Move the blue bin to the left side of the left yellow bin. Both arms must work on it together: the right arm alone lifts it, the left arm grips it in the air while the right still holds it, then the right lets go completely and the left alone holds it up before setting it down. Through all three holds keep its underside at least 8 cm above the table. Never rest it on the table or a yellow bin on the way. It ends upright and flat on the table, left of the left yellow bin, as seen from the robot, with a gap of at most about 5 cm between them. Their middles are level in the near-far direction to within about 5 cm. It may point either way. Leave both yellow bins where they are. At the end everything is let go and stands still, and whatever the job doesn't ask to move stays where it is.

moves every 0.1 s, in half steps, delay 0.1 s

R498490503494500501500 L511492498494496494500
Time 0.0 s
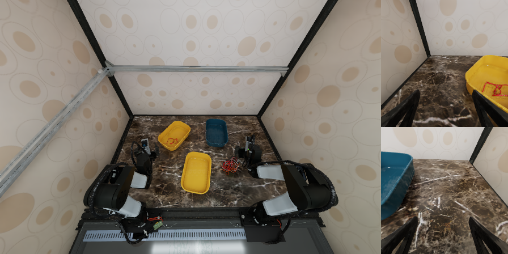C550 R588681363517548586599491485093 L427666357476514596597508523093

R495482508490498505500 L520482494488494490500
R487460520483498508500 L541464488480486480500
R483434534480498513500 L551454487473480471500
R476432537473498516488 L556470479461474468487
R474448529466498516488 L548500466448470469487
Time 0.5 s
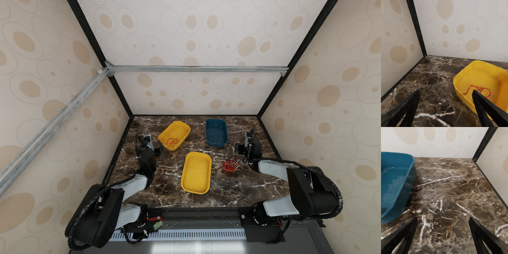C550 R586673369514556582599494488088 L439654357478522595597496524087

R473472520458498518485 L544520457440466471485
R470486517453498518491 L541520450440464471492
R465500521451498516488 L542510449445464472488
R461506520451496516492 L542508446446464473492
R458508521453496518488 L542510442445464474487
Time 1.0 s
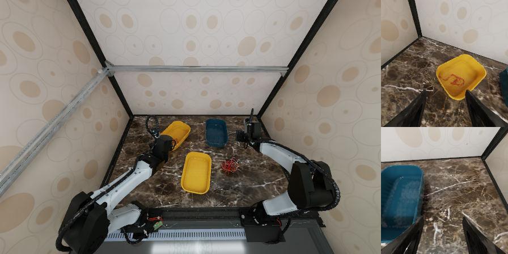C550 R581665379506572569600500490066 L455650354477553581591483538065

R458506525453496518492 L543504440447466475491
R458508525456498517488 L545500441450466475487
R456512524456498517492 L549500439449468472492
R457518520453498518488 L553498439449470472488
R455522521453496518491 L556498438449472472492
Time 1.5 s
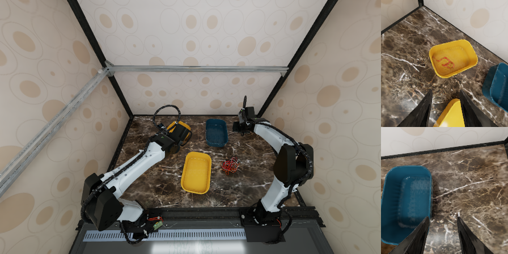C550 R574665390497586551599508492048 L470646350480577561579476556045

R460528515456498517494 L552498438450474475494
R463530502458498514500 L543500440454476480500
R468530491462498511500 L534502443458480485500
R476520482471498508500 L514504452468486491500
R480518480474498507500 L509504456473488494500
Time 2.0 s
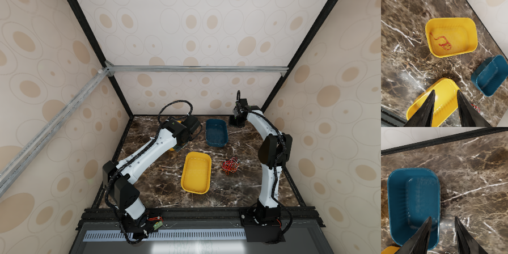C550 R568669398490593535599513492042 L482644345489590542568476569039

R483516482477500507500 L508502462476490497500
R484514492481500507500 L512498470478490498500
R486520489480500506500 L513500473479492499500
R487520487481500504500 L508502472481492500500
R489516488482500505500 L506502473481494500500
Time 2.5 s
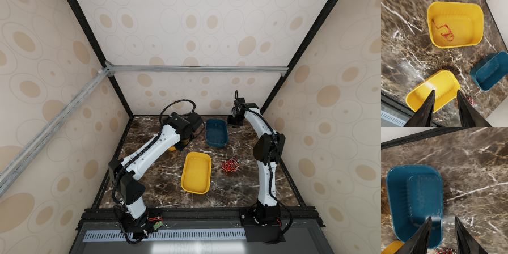C550 R567671399487595528598516491042 L486643342493594533563478574039

R488516485482500505500 L506500473483494501500
R488514485483500504500 L506500475483494501500
R491512485486500503500 L501502477486496503500
R493510481486500503500 L495504478488498504500
R494508480489500502500 L490504479490498505500
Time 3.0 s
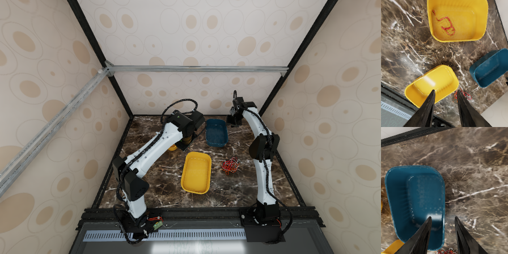C550 R566672400486596523598517491042 L488642341496596529561479577039

R494506484492500502500 L489504481491498506500
R495506485492500502500 L487504482491498506500
R495506485492500502500 L487504482493498507500
R497506486493502500500 L490502486493498507500
R495504492 L494502491495500504500
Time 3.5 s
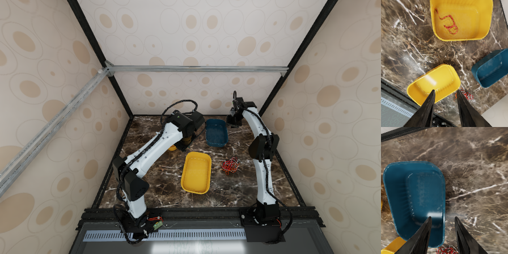C550 R565673398485597521598517491042 L488642339495596526560482578039

R498502496 L496500495
L497502498
hold
hold
hold
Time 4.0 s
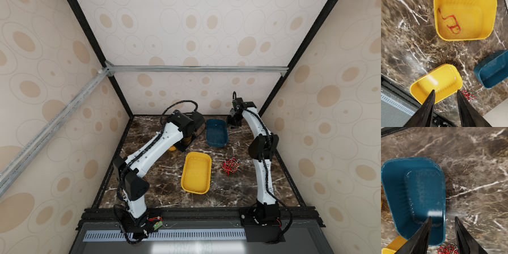C550 R565673398485597519598517490042 L487642338494597525560484578039

hold
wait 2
R498516511
R494532520
R489558529500500500495
R487576532500500500495
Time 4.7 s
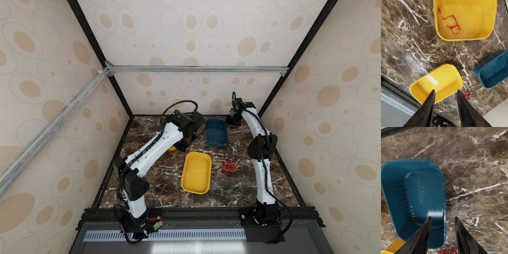C550 R564677399485597519598517490040 L487642338494597525560484578039

R486568529502500501494
R489552529
R493530522506500502500
R496522517
R498518511503502499465
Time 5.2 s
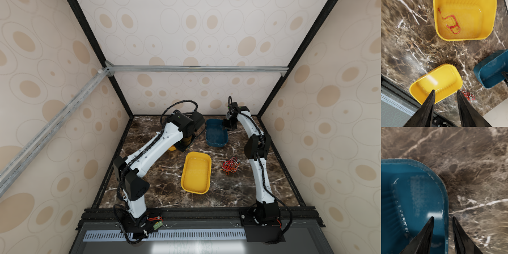C550 R562686403485597519598517490035 L487643339494597525560484578039

R500516507501502498465
R501516503500500500487
R503516502
R504516500
R504516500
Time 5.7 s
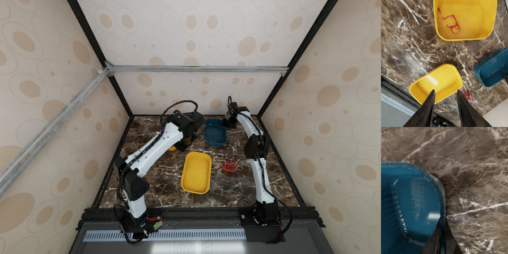C550 R561687404483597520598519490004 L487643339494597525560484578039

R502496497
R502474494
R484442473499504497497
R467410451499508497497
R446392421498520499497
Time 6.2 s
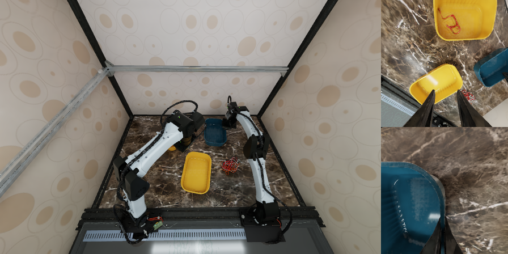C550 R560686402485597518598518487004 L487643339494597525561484578039

R432374406503528499497
R450384437511526502497
R459390460518528505497
R466410468518532505497
R470426455512536503497
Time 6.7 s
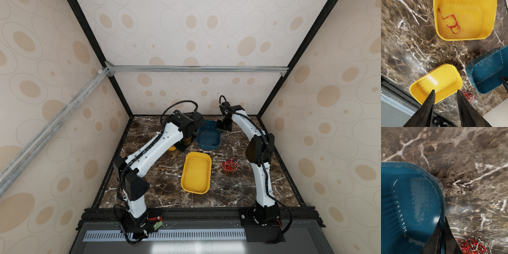C550 R548674386490598516596514476004 L487643339494597525561484578039

R458424447512536503497
R446416444516534505497
R447412442518534505497
R453416444518536505497
R457422444516538505497
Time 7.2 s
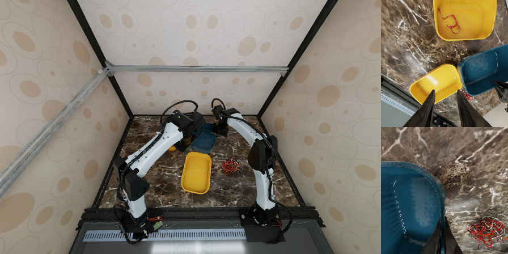C550 R537669373495598517591511460004 L487643339494597525561484578039

R462432447516536505497
R477440462514530504497
R486444467512526503497
R491444473512524503497
R493446470512522503497
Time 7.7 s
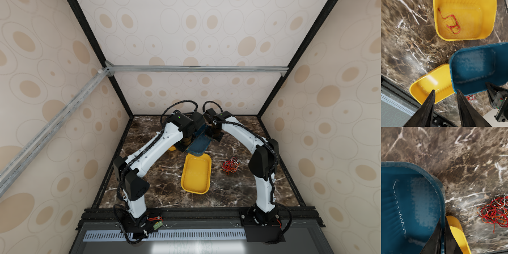C550 R529666365498598520584512447004 L487643339494597525561484578039

R494446468511518502497
R497446472510516504497
R501446479510514504497
R505448482511512502497
R505448482511510502497
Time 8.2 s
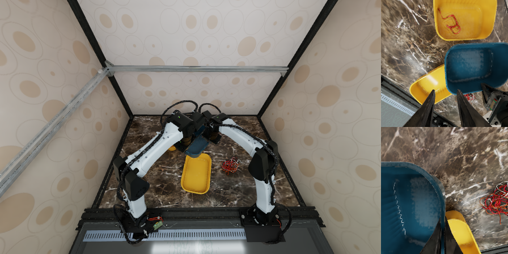C550 R526665360500598519580512441004 L487643339494597525561484578039

R503446481511510502497
R503446481511510502497
R509448487511508502497
R513450491511506502497
R515450495512504503497
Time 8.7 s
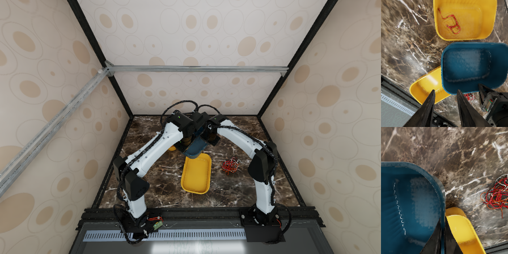C550 R524665358501598520578511438004 L487643339494597525561484578039

R515450495512504503497
R515450495511502502497
R513450499511502505497
R511456498510502504497
R508470498506502502497
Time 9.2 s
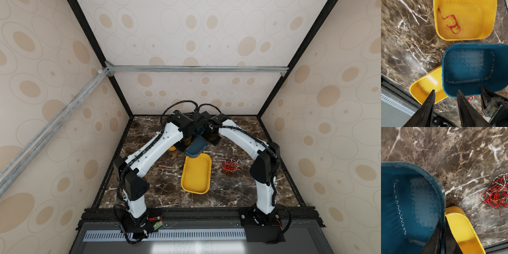C550 R525660357500597523577515438004 L487643339494597525561484578039

R507490500
R503504499
R499508502
R498508503
R498508503
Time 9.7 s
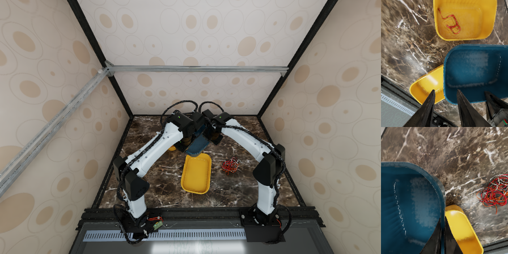C550 R526657357500597525576516438004 L487643339494597525561484578039

R497506505
R497506505
R498506503
R498506503
R498506503
R498506503
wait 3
